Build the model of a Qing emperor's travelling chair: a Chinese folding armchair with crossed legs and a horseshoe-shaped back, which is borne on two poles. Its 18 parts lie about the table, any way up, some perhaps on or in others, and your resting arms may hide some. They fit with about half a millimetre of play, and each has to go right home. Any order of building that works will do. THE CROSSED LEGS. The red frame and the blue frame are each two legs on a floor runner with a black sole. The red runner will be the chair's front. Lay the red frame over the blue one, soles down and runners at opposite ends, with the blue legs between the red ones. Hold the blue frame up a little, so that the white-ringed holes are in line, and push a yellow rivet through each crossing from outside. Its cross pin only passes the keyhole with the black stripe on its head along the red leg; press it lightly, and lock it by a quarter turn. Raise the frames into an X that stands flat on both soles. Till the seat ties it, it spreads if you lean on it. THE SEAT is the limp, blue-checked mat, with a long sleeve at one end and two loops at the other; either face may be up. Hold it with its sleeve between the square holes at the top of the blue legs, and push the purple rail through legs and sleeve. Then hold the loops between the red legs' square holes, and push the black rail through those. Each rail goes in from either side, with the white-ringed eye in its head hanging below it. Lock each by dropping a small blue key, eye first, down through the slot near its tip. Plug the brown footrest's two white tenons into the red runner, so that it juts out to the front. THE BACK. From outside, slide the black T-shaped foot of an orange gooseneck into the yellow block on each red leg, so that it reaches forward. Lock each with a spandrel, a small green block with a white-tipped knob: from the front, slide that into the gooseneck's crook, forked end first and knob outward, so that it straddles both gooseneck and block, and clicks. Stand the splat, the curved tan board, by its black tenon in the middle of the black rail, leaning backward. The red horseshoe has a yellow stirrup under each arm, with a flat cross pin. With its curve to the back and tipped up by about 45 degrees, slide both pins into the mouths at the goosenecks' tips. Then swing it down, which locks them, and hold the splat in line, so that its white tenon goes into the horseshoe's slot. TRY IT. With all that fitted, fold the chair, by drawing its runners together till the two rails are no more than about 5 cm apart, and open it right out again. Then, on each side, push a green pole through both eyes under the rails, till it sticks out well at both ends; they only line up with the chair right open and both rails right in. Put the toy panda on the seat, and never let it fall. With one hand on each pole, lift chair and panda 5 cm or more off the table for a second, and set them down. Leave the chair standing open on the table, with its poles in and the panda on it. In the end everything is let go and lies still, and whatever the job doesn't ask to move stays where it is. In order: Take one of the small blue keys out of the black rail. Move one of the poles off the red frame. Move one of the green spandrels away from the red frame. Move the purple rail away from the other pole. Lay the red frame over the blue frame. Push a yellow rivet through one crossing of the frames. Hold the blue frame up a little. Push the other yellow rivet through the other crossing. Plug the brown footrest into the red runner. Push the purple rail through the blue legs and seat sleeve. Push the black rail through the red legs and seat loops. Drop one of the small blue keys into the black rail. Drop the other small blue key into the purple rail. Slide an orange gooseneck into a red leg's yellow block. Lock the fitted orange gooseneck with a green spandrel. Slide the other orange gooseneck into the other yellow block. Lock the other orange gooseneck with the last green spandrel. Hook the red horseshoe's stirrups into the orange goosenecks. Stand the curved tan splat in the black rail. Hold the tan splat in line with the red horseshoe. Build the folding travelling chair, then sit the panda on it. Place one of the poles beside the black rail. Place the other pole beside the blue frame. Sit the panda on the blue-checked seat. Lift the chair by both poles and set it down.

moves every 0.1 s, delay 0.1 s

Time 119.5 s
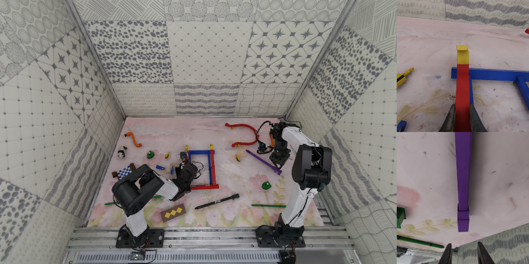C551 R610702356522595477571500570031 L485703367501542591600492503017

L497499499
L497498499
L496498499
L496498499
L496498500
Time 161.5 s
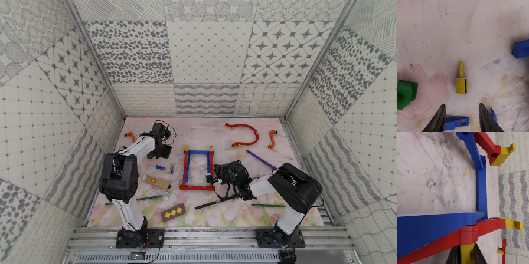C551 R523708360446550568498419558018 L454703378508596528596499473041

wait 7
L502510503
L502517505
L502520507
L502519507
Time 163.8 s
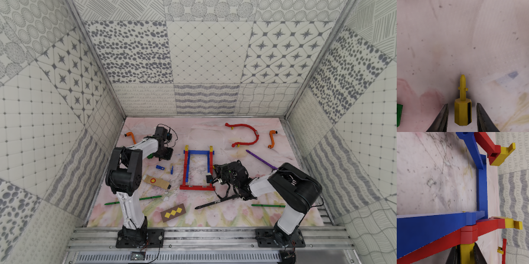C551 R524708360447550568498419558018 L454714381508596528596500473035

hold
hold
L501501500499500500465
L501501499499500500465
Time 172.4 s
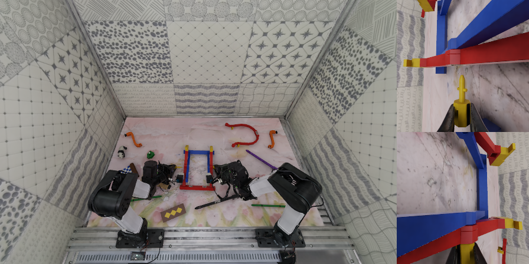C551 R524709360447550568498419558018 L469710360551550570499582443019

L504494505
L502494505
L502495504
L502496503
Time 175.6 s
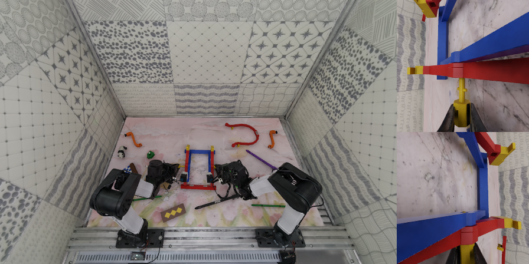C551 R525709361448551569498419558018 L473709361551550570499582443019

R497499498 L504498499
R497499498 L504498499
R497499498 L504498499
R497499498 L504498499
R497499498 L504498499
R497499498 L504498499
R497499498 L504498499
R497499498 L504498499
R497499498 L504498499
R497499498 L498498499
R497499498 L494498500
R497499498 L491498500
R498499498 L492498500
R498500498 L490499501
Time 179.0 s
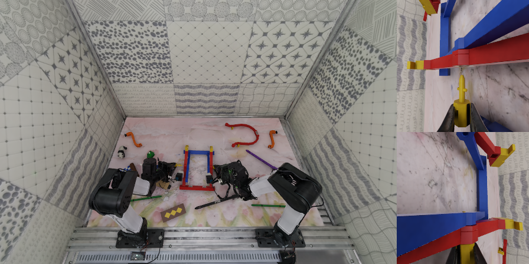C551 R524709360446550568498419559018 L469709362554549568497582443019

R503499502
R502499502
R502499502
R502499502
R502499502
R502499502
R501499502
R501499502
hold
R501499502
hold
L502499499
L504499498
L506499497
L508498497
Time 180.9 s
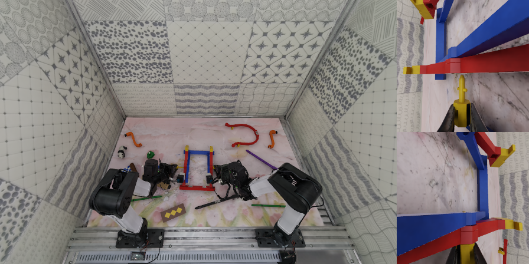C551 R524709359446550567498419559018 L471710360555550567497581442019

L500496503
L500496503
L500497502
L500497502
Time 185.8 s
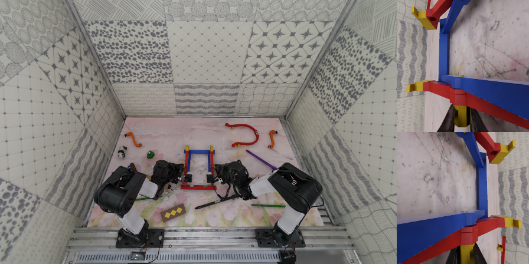C551 R525708361448550569499419558018 L480709361552548570499583444019

R498500498 L503500498
R498500498 L503500498
R498500498 L502500498
R498500498 L502500498
R498500498 L502500498
R498500498 L502500498
R498500498 L502500498
R498500498 L502500498
R498500498 L502500498
R498500498 L502500498
R499505496496499499490 L501504497496501500490
R500510494491499498490 L500508495492500501490
R502517488484499497490 L499517488484501502490
R503522483479498496490 L498524482478501503490
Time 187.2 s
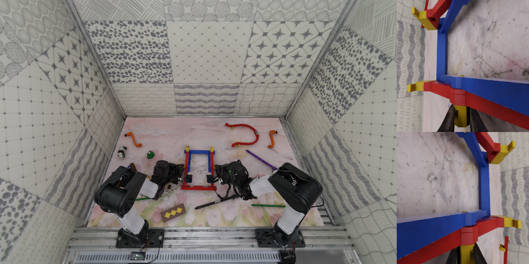C551 R525709360448552568498420560018 L480710360552549569498582443019

R503520483477498496490 L497522482476501502490
R502519483476498496490 L497519482475501502490
R502517483475497496490 L497518483474501502490
R502516483475497497490 L497516482473501502490
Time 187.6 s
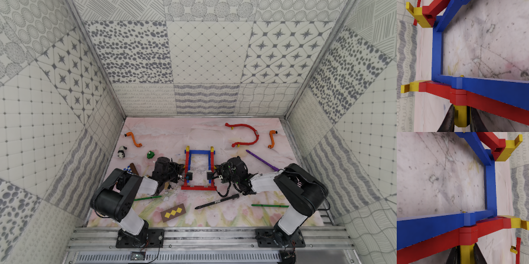C551 R525709360448561560500429571018 L480710360552558563498575434019

R501515482474497497490 L497515482473501501490
R501513482475497498490 L496513482473501501490
R501512482475497498490 L496512482474501501490
R501511481475497498490 L496511482474501501490
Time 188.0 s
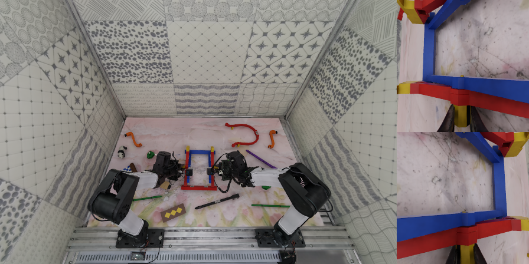C551 R525710360448569551500441581018 L480710360552567554497564423019

R500510482475497498490 L496510482475500501490
R500508483475497499490 L495509483475500500490
R498507484475497500490 L494508485476499500490
R498506485476497500490 L494507485476499500490
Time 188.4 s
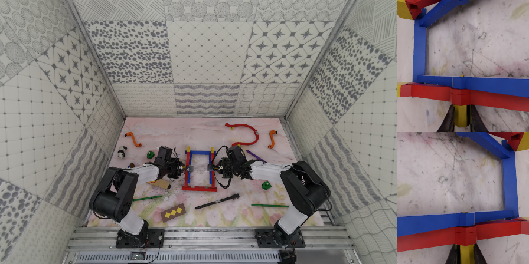C551 R526710358449578536500459591018 L481709359551576540496548413019

R497505485476497500490 L494506486476499501490
R497504485476497501490 L493505486476499501490
R497503485476497501490 L493504486476499500490
R497502485476497501490 L493503485477499500490
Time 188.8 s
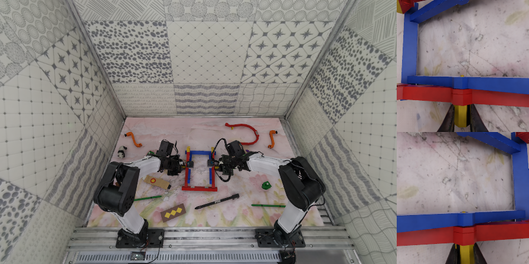C551 R526710358449583521501475597018 L481709359551582526496533406019

R495500493482498502490 L494502485478499500490
R494498500488499503490 L494502486480499500490
R493497505493499503490 L494501486481499500490
R493496506496499503490 L494501486484499500490
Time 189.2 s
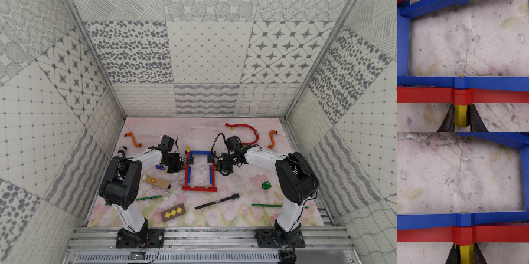C551 R526710358449585510501489599018 L481709359550585515495520402019

R493496506498499503490 L495500491489499499490
R493496505499499503490 L495499495492499499490
R493496505500499503490 L496499498493498499490
R494496505500499503490 L496498501494498499490
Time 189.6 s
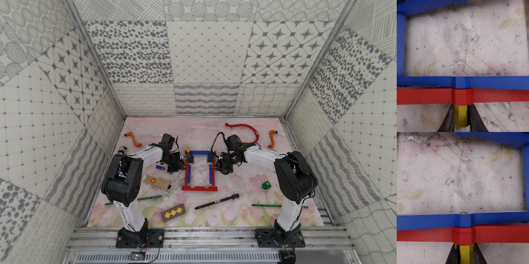C551 R526710358448585508501491600018 L481709359550586510495514401019

R494496505500499503490 L496498503495498498490
R494496505 L497498505496498498490
R494496503 L497497505497498498490
R494496501 L497497504498499498490
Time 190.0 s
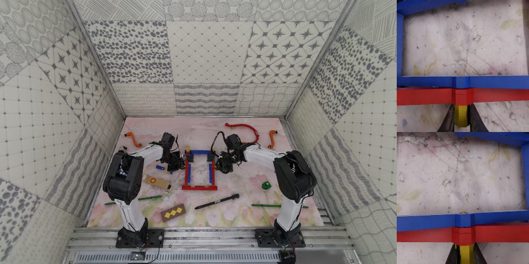C551 R526710360448585508501492600018 L481709360549587508496512401019

R495497499 L497497502
R495497499 L497498502
R495497499 L498498502
R495497499 L498498502
R496498499 L498498501
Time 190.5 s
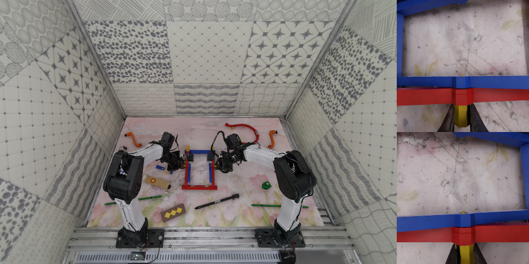C551 R525709360448585508502491600018 L481709360550586508497511401019

R496498498 L498499501
R497499498
R498499498
R498500498
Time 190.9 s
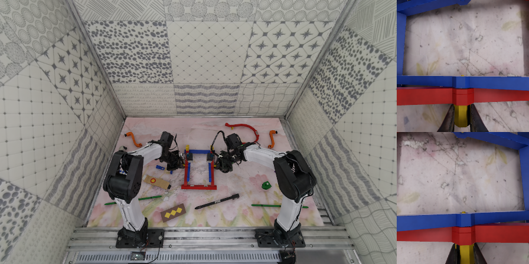C551 R525709360447584508501491600018 L480709361551586507498510401019

R498500498
R498500498
R499500498
R499500498
R499500498
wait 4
R499494499 L501494500
R499487499 L501487500
R499481499 L501481500
R500476499 L501477500
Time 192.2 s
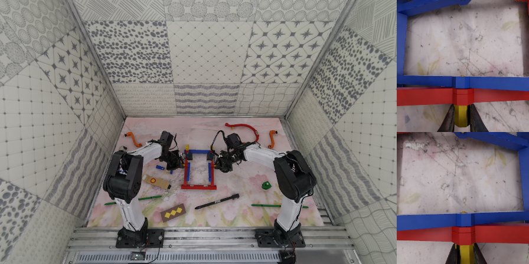C551 R525708360446584508501491600018 L480708361551586507497509400019

R501474498 L502474499
R501471497 L502471498
R501469497 L503469496
R502467497 L502468496
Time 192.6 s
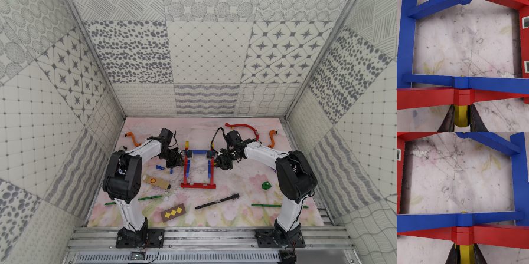C551 R524705361447584507501492600018 L479704362550586506498508400019

R502467497 L503468496
R502468497 L503468495
R502474497 L503475495
R502480496 L503481495
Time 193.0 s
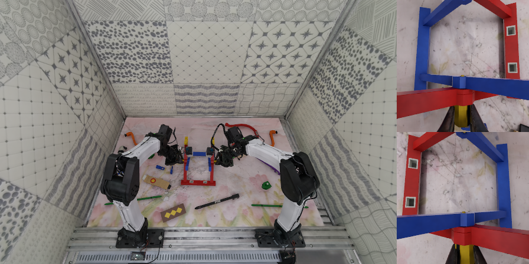C551 R524697361447584507501492600018 L479697362550586506498509400019

R502486496 L503486495
R502488496 L504488495
R502488497 L504488495
R502488497 L504488496
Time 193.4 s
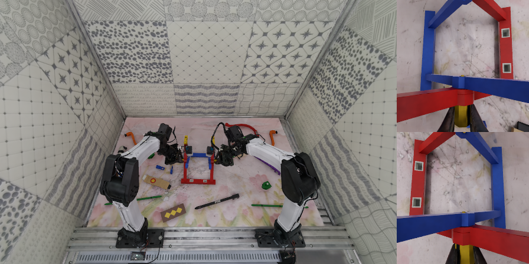C551 R524696361447584507501492600018 L479696362550586506498509400019

R502490497 L504491497
R502495498 L503496498
R502499500 L503500499
L502501500
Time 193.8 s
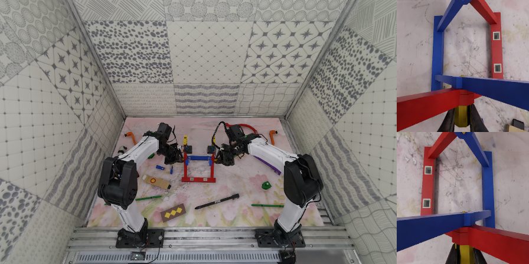C551 R524693360446584507501492600018 L479693361550586507497510401019

L502501500
L502501501
L502501501
L502501501
L502501501
L502501501
L502501501
L502501501
R501500501501501499514 L502501501500500499514
R501500501501501499512 L502501501500500499512
R501500501501501499510 L502501501500500499510
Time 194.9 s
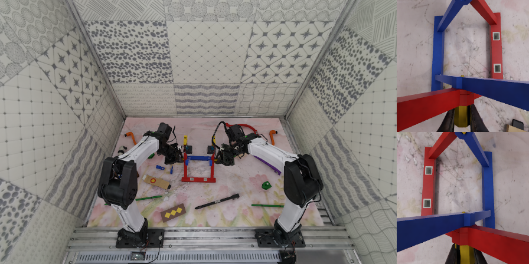C551 R524693360446584507501492600019 L480693361550586507497510401019

R505505502500502497500 L498502502
R504505502500502497500 L498502502
R504505502500502497500 L498502502
R511494501500502497500 L492491501
R518484500 L486480500
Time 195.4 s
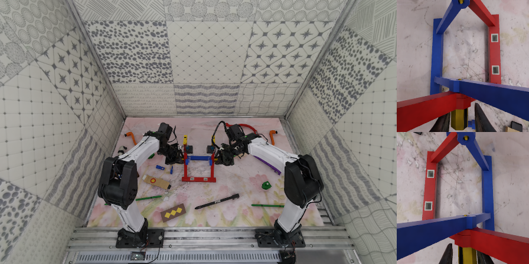C551 R523692360445583507500491600029 L480692360551586507497509400030

R524474499 L480470499
R530469497 L474464498
R520478483497499496522 L475474496
R511493469494498494522 L476490492498498505500
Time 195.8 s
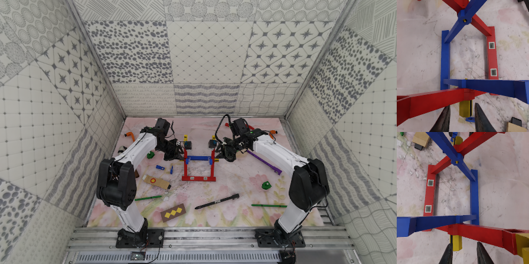C551 R523678362439578514499482598034 L481683362556582509495514401030

R505506461491498491513 L477505490495497508500
R500509459491498490521 L476511492494496509500
R500510461491499490521 L476511493495496509500
R502510465491501489511 L476511495495496509500
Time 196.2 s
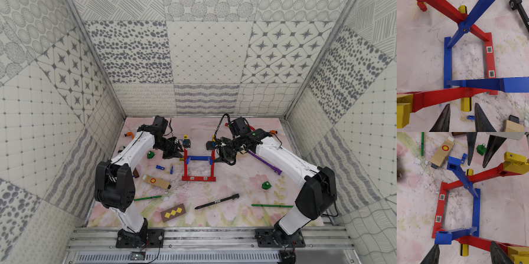C551 R516668353434574511490477597065 L480679361558581508494515401030

R502510467492502489500 L478510496496496509500
R501509469493502489500 L483509497498497508500
R501509472495503489500 L489507498499498507500
R500513474496503489500 L493505499500499505500
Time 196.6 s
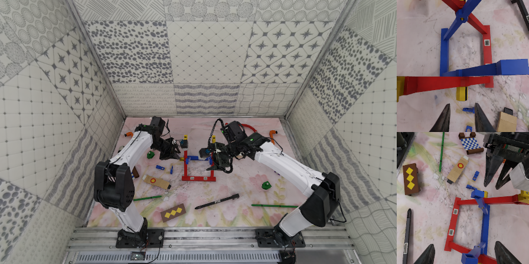C551 R508662341431572505482476595071 L476681361555583507496511401030

R498519474497504489500 L495503499
R497524478497504489500 L498502500
R497536481498505489500
R498549484498505489500
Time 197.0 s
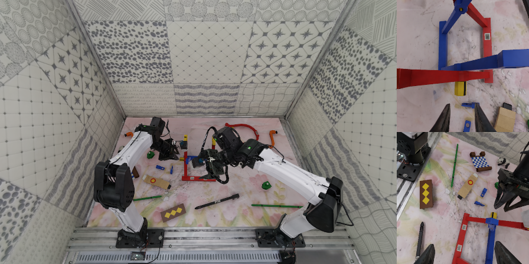C551 R499657329427569500475473593071 L475682360551586507496511401030

R499556486498506489500
R499558490499506490500
R498558494500506491500
R499557496500506491500
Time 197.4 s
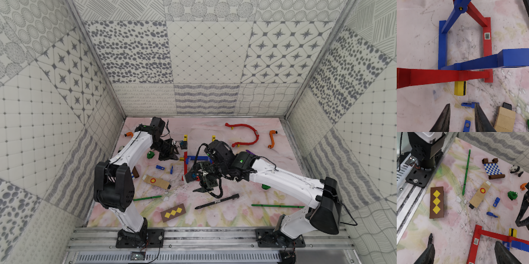C551 R493666318427568494469474591071 L474682360551586507496510401030

R497559497501506492500
R496562497501506492500
R497567497500507491500
R496570498500507490500
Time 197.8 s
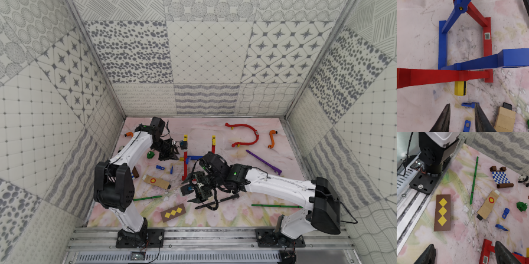C551 R486674311424564491465471589071 L474682360551586507496511401030

R496570499500507490500
R497567500501507491500
R503558506501508490500
R506554508501509490500
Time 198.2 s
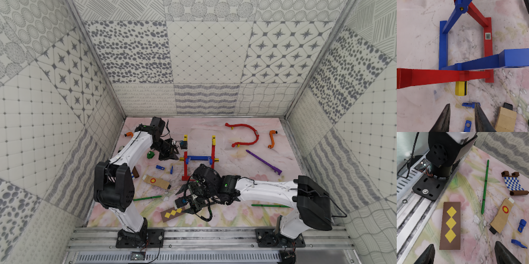C551 R480685304422562487462470587071 L475682361551586508496511401030

R508550510501509489500
R509554509501509488500
R512556509500509486500
R514555511500510486500
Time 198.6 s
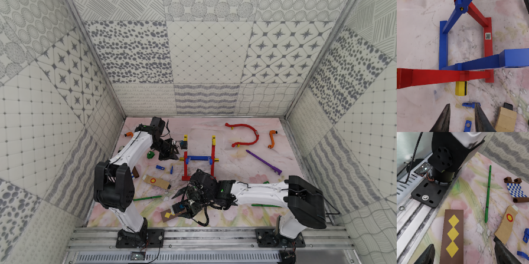C551 R476688301420558486461468586071 L475682361551586508496511401030

R516552512501510486500
R517551513501510486500
R517551513500510485500
R517552513500510485500
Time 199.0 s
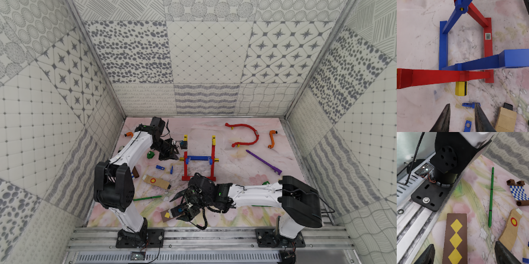C551 R474690299419557485461466586071 L475682361551586508496511401030

R518552513500510484500
R520550514500510484500
R521548516500510484500
R522547517500511484500
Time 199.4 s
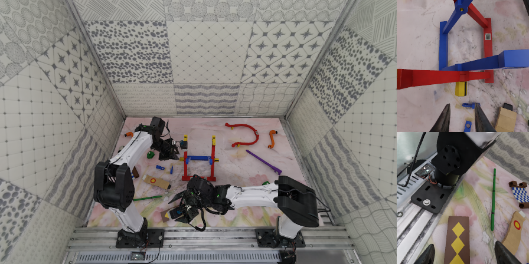C551 R473692298419556484460466585071 L475682361551585508496511401030

R523547517500511484500
R523548517500511483500
R524548517500510483500
R521542516500510485500
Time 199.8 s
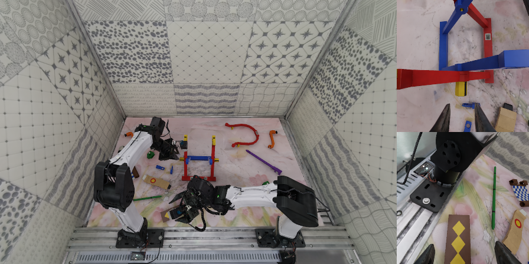C551 R474695298420558485461467586071 L475682361551585508496511401030

R516528513501508489500
R509513511501506494500
R504504508501503497500
R501501504
